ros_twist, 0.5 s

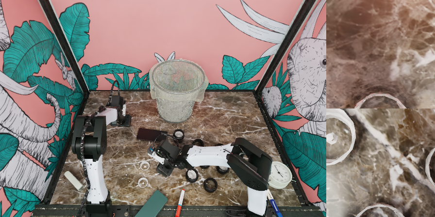R 218 71 19, 22 37 -90, 87 -50 1, 62. L 471 296 21, 41 -1 -91, -2 -100 0, 61. Camera -141 64 890, 64 0 -77, 1 -100 0

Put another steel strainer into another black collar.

right_twist: {linear: {x: 0.000, y: -0.001, z: 0.000}, angular: {x: 0.00, y: 0.00, z: 0.00}}
right_gripper: {position: 0.058}
left_twist: {linear: {x: -0.001, y: 0.001, z: 0.000}, angular: {x: 0.00, y: 0.00, z: 0.00}}
left_gripper: {position: 0.058}
